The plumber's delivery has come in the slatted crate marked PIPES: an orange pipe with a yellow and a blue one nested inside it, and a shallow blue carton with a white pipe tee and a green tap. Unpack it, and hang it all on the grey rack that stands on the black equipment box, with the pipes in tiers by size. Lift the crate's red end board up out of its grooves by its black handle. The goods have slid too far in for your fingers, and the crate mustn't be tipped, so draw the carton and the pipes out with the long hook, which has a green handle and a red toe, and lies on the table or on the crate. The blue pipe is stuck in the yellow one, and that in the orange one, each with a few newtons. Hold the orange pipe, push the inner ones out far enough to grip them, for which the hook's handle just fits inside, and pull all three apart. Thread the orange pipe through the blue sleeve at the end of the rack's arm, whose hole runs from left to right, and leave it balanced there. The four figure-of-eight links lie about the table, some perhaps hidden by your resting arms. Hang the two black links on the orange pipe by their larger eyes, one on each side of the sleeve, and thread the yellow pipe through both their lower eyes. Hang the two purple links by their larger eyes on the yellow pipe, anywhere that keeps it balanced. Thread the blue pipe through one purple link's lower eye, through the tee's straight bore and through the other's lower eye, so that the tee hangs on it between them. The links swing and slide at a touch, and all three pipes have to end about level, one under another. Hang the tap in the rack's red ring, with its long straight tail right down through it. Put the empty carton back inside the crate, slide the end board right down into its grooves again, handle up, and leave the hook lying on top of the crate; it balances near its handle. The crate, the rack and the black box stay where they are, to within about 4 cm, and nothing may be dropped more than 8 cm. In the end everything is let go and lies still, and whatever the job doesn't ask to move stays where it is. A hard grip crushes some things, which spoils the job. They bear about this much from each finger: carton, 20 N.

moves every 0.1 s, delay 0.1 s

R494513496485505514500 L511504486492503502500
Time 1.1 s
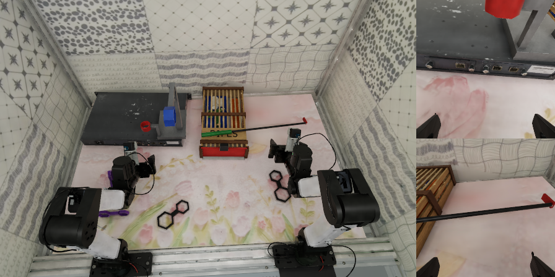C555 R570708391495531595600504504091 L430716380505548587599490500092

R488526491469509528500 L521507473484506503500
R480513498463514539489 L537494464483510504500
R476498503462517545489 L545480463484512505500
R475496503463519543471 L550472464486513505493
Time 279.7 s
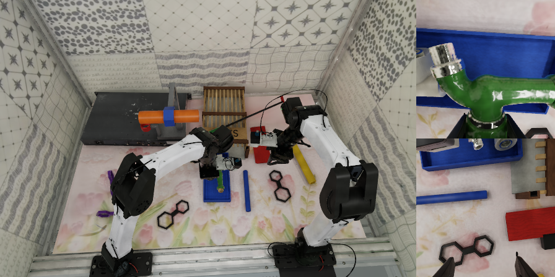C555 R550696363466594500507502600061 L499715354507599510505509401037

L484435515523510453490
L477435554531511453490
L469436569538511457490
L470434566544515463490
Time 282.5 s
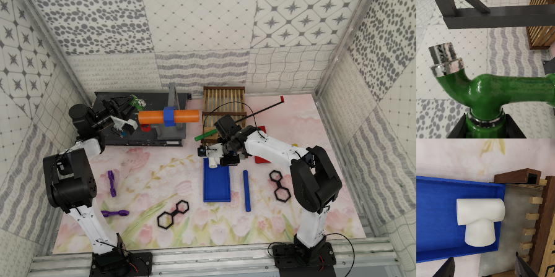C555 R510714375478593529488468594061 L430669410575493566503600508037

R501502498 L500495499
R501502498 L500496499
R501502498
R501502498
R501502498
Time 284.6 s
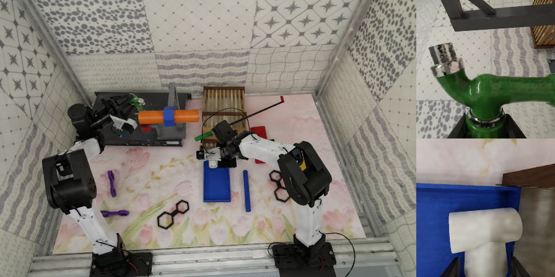C555 R509725377479594528492470595051 L430667410575491566502599512037

R497503503 L496533502494499499490
R498504503 L496532502494499499490
R498505502 L496530503495499499490
R498505502 L496532503495499499490
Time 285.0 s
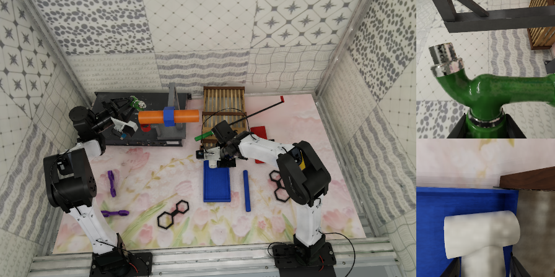C555 R508725378478593529492469595051 L430670409575491565502599511037

R499504501 L496532502495499499490
R499503501 L497529502495499499490
R499502501 L497524501496499499490
R499502501 L497522501496500500490
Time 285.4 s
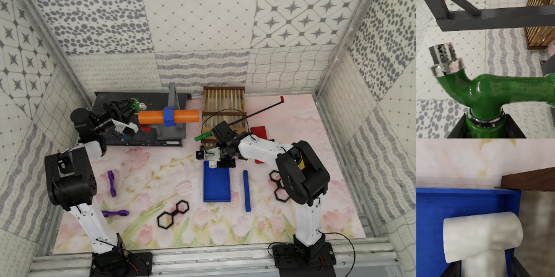C555 R508726378479593529492469595051 L430673410575492566503599510037

R498502501 L497522501496500499490
R499502501 L497522501496500499490
L498522502496499499490
L498520501496499499490
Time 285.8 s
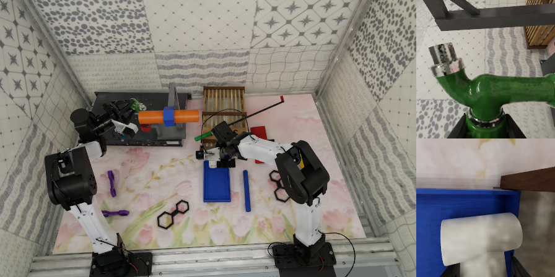C555 R508727378479593529493469595051 L430674410575492566503600509037

L499512500
L499503500
L499498500
L500498500
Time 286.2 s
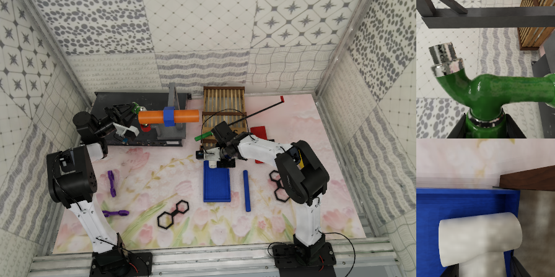C555 R508727378479593530493468595051 L429679410575493566504600506037

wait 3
L500502501499500500490
L499504501498500501490
L499507501
L499509501
L500507501
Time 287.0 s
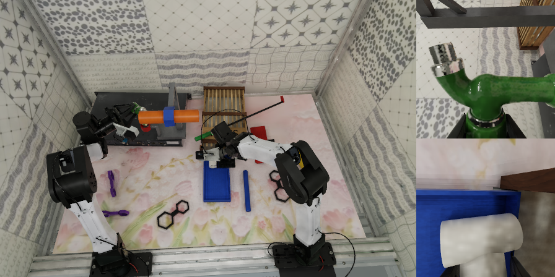C555 R508727378479593530493468595051 L429679410575494566503600506037

L500507501
L499507501
L500507501
L500507501
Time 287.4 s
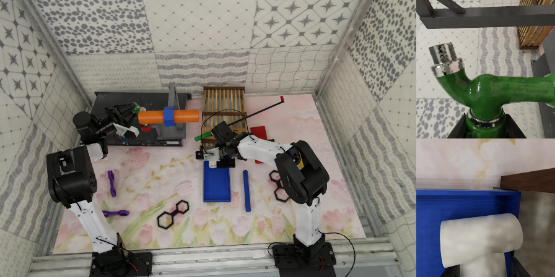C555 R508727378479593530493468595051 L429679410575494566503600507037

L500505500
L500503500
hold
hold
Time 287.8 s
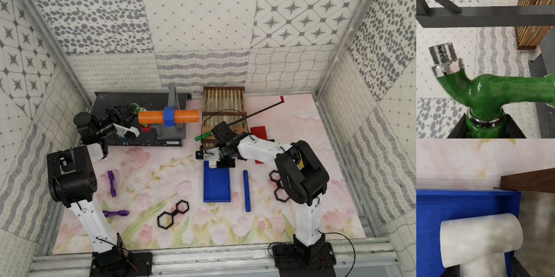C555 R508727378479593530493468595051 L429681410575495566503600505037

hold
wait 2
L500502500
L500503500500500499490
L500506500
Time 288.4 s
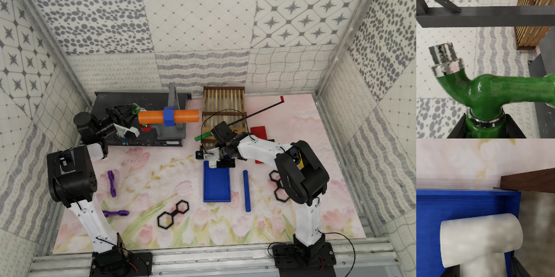C555 R508727378479593530493468595051 L429681410575495566503600504037

L499508500
L500507500
L500504499
L500503499
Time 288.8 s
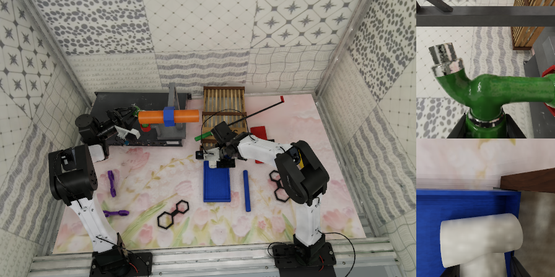C555 R508727378479593530493468595051 L429685410575496567503600503037

L500503499
L500505500
L500505500
L500504500
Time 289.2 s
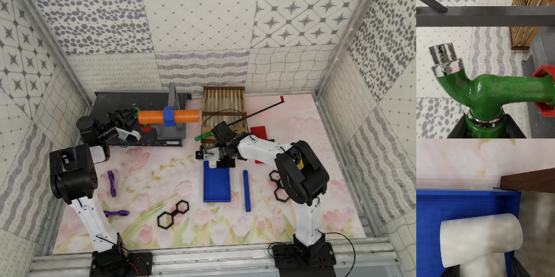C555 R508727378479593530493468595051 L429687410574495567503600504037

L500504500
L500505499
L500504499
L500504499
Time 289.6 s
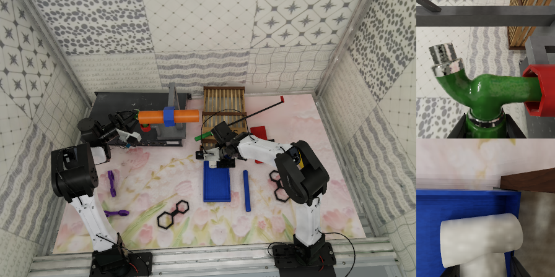C555 R508727378479593530493468595051 L429689410574495567503600504037

L500504500
L500505500
L500504500
L500504499
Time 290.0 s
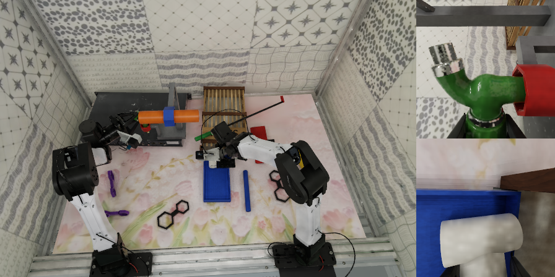C555 R508727378479593530493468595051 L429692410574495567503600503037

L500504499
L500503500
hold
L500498500
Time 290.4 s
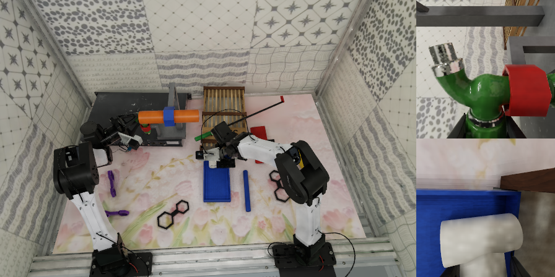C555 R508727378479593530493468595051 L429694410574495567503600504037

L500496500
L500497500
L500497500
hold
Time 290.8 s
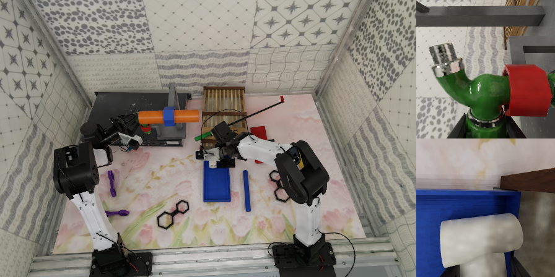C555 R508727378479593530493468595051 L429694410574495567503600504037

hold
hold
hold
hold
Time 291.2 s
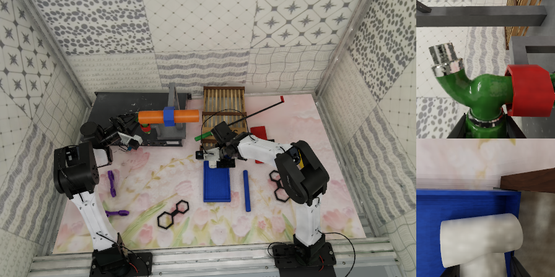C555 R508727378479593530493468595051 L429693410574494567504600505037

R500500500500500499460 L500500500500500500530
R500500500500500499460 L500500500500500500530
R500500500500500499460 L500500500500500500527
R500499500500500500460
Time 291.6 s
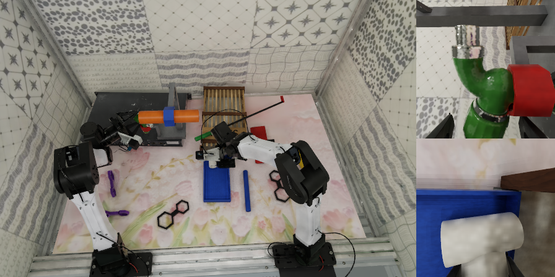C555 R508727378479593530493468595042 L429693410574494567503600505066

R500499500500500500460
hold
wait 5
R501496496499500499490
R503493492498501498490
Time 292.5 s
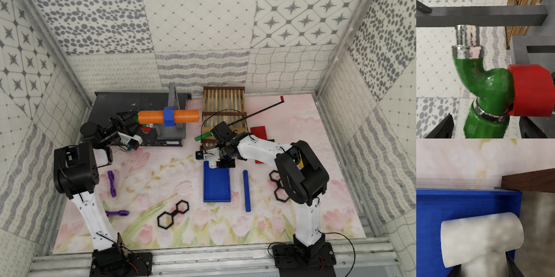C555 R508727378479593529492469595042 L429693410574494567504600505066

R504483484497502498490
R506473478497504498490
R505460468496513498490
R503448463496521499490
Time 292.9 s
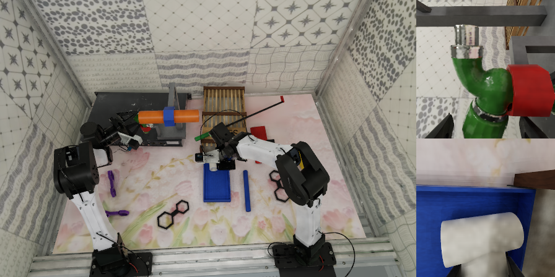C555 R509725373484595525492473596042 L429693410574494567504600505066

R491446455497537499490
R483450446496550498490
R471460444498556498490
R466468447501559498490
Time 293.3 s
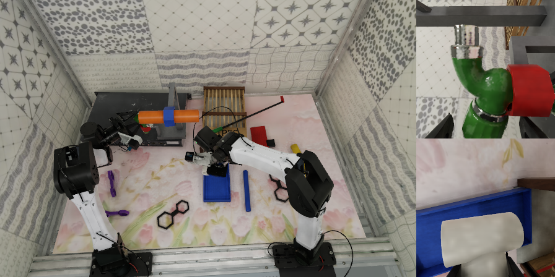C555 R500709358490596525519477595042 L429693410574494567504600505066

R460503473504557498490
R455532496507554498490
R466551510507541497490
R476554515507529498490
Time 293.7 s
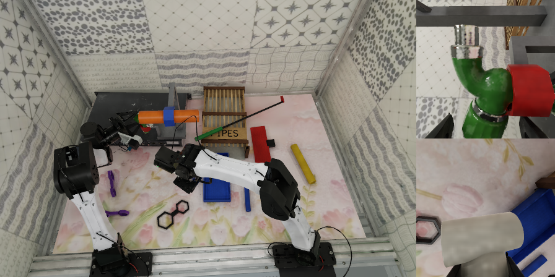C555 R478710348502596528559476577042 L429693410574494567504600505066

R494538511506517498490
R498523511506509501490
R499512509505505502490
R502510507504503500490
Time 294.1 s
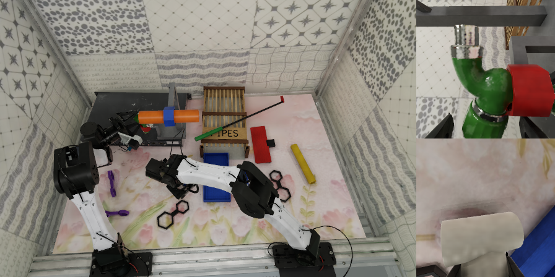C555 R475725349510595529570473566042 L429693410574494567504600505066

R505508506504502499490
R506507505503502498490
R507506505503502497490
R506504505503502498490
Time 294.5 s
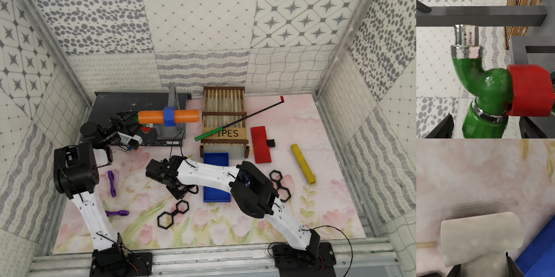C555 R474726350509595529571473565042 L429693410574494567504600505066

R506504505503501498490
R506503505503501498490
R506503504502501498490
R504501504
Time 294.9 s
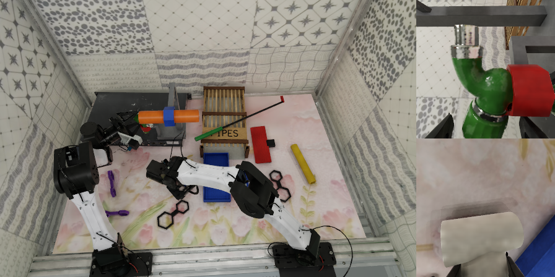C555 R475727350510595530571472564042 L429693410574494567504600505066

R503500503
R502500502
hold
hold
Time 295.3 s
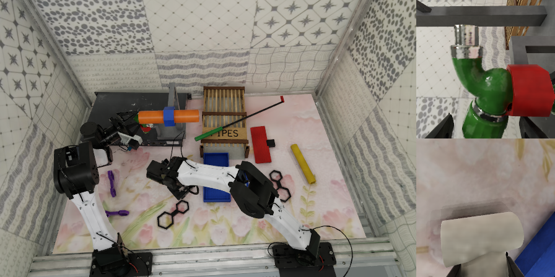C555 R475727351511594532571470564042 L429693410574494567504600505066

R500500500500500500515
R500500499500500500515
R500500499500500500514
hold
hold
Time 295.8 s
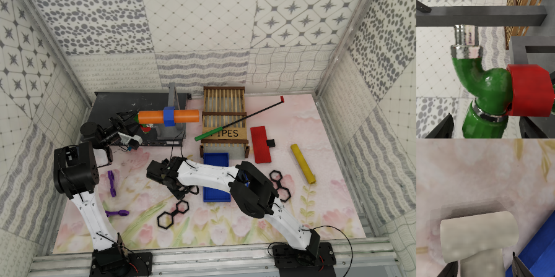C555 R475727351511594532571470564055 L429693410574494567504600505066

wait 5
R503491495499501498500 L493500492500502500500
R506482491498501496500 L487499484501503500500
R502468487497499498500 L477505473496502499500
R494457484497497501500 L472510465491501498500
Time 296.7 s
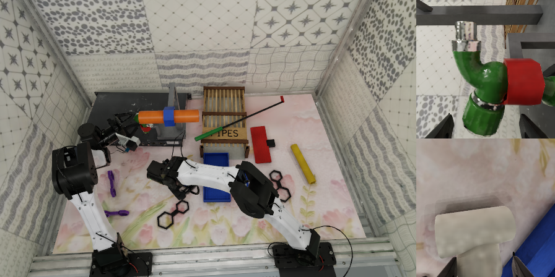C555 R477725350514594531571469563055 L424695407574495567504600503066

R509460482490491504500 L490518446476499494500
R527466480483486506500 L510520431465498492500
R553475481478483507500 L531519416456500494500
R562481488478482510500 L538521411452501497500
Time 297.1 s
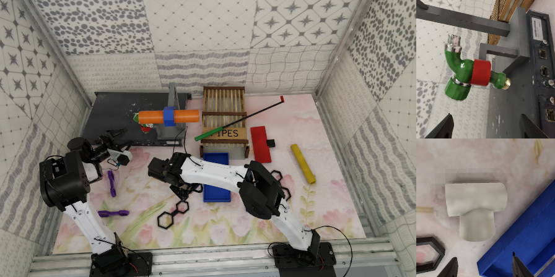C555 R482718345512597523567475570055 L422702391571507570511597479066

R564487492480480514512 L538525408449501502500
R560491491483478518512 L541532399444502506500
R557492490487476522515 L540534393442504512510
R556492491491475525509 L539531388441506517510
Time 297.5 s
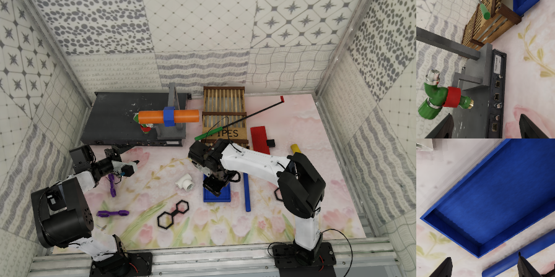C555 R513716344503600501558497581070 L432703369570536562510580441070

R555491492497474527507 L536529386441508522507
R554491492501473528500 L531525389442509525500
R555492492507473528500 L527520399448512528500
R555492492512473528500 L523516410454513529500
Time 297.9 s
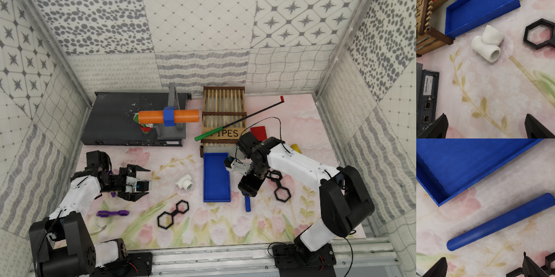C555 R538715342482598496546512588076 L446710341564573525488542410077

R557493493517477525500 L522512425463514525500
R558493494521481523500 L520507439471514521500
R550494496521485520500 L509503462481507513500
R542494497520487517500 L501500479488501508500
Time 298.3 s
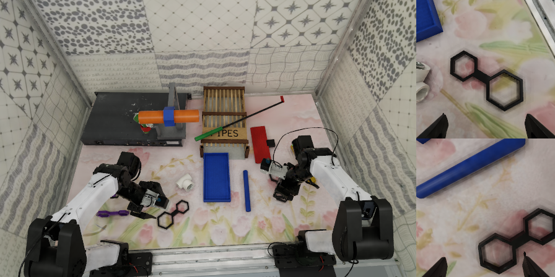C555 R565716341465593508541508591076 L456714322549587490463510407077

R517493498515486513500 L496497490494498504500
R498493498510487511500 L498496493496498502500
R485494498506488509500 L499495493496499501500
R485494497503492508500 L499495494497499501500
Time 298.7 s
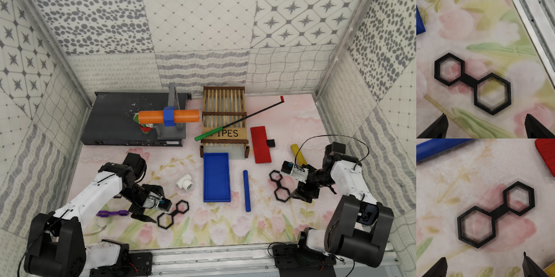C555 R573715342459590515535500594076 L456715321546588488465506407077

R486495497502495508500 L500495495
R488495497501496507500 L500496497
R489496497500498506500 L500497498
R492497498500499505500 L500498499
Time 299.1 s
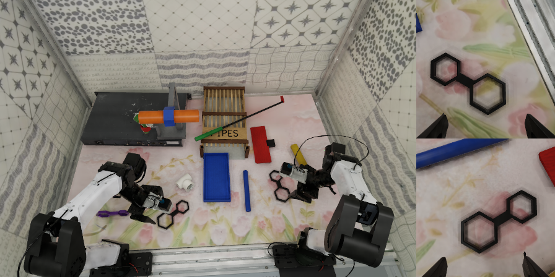C555 R571715341455588515530499595076 L455714320546588486466502406077

R496498499500500503500
R498499499
hold
hold
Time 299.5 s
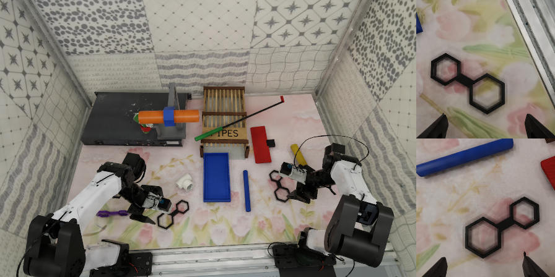C555 R569714341452587514529501596076 L455713320546588486466503406077

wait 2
R500509506502501498500 L505510505502500499500
R500517512504502498500 L509519509505499498500
R498525512504502498500 L510528506504499499500
R498525513504502498500 L509531501
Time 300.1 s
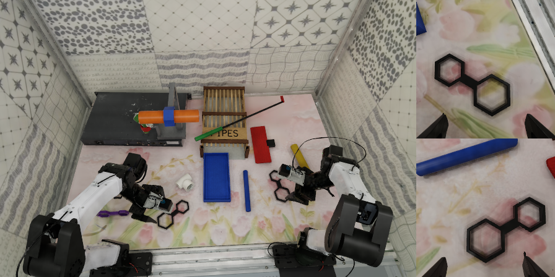C555 R568718340452586514530501596076 L457716321546588489466506406077

R498522512504502498500 L507529500
R500515513504502498500 L506523501500499500500
R502512510504502498500 L503519500
R502510508503501498500 L501517498498500500500
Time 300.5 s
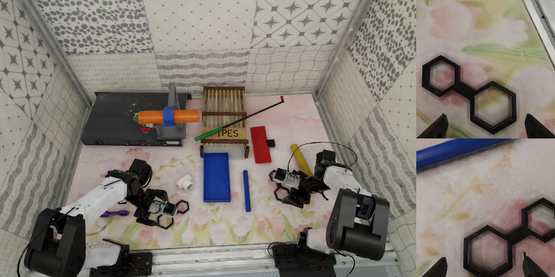C555 R566724341452586514530501595076 L459722321547588489466507406077

R501510505 L499517496
R501509505501501499500 L499516494497501501500
R502506505 L500513495
R502506505 L499512495
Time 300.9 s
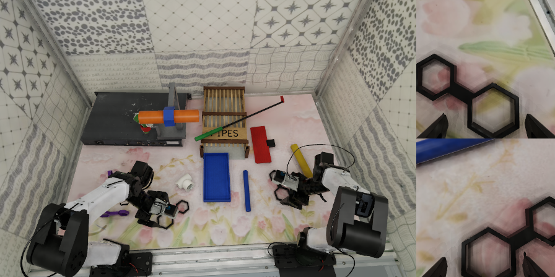C555 R566727340452586514530502595076 L458725320546588488466505406077

R502507504501500499500 L499513495498500500500
R501509503 L498515493497500501500
R501506504 L499512494497501501500
R502503505 L499509496
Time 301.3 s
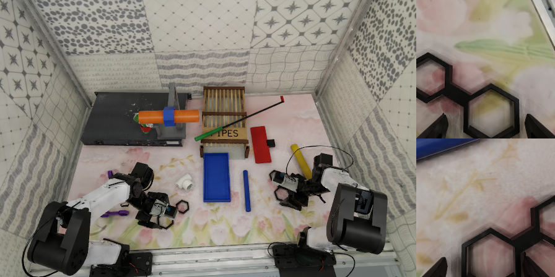C555 R566729339451586513530503595076 L458727319546588488466505406077

R502501507 L499507497
R502501506 L499507497
R502501506 L499506497
R502501505 L499506497
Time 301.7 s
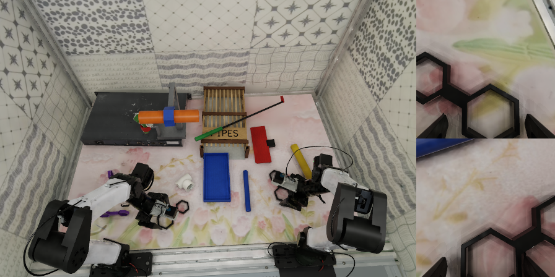C555 R566729340451586514530502595076 L458728319546588487466504406077

R502501504 L499505497
R501500503 L499504497
R501500502 L500502498
hold
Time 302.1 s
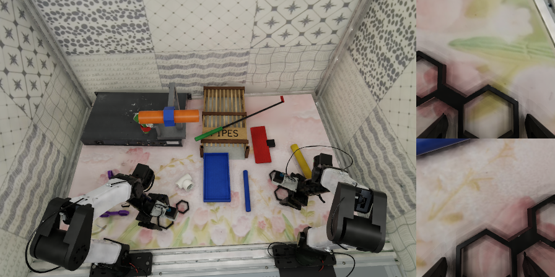C555 R566730341452586515530500595076 L458729319545588486466503406077

hold
hold
R501500500499501499460 L500500499500500500460
R501500500499501499460 L500500499500500500460
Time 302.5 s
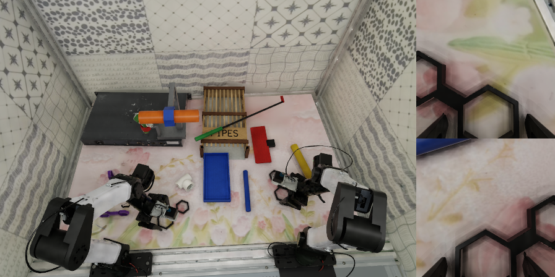C555 R566730341452586515530500595059 L458729319546588486466503406059

R501500500499501499460 L500500499500500500460
R501500500499500499460 L500500499500500500460
R501500500500500499460 L500500499500500500460
R501500500500500499460 L500500499500500500460
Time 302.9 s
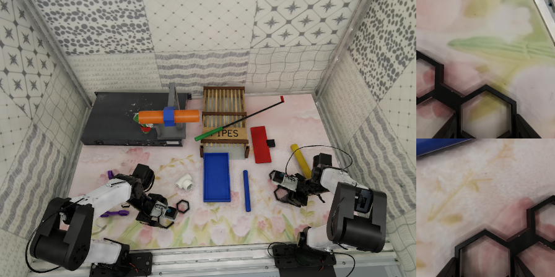C555 R566730341452586515531501595056 L458729319546588486466503406056

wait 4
R500491496497500500490 L498491495498499501490
R498482491495500501490 L497481491495499501490
R498473491496500501490 L497473492496499501490
R497468493 L499467498
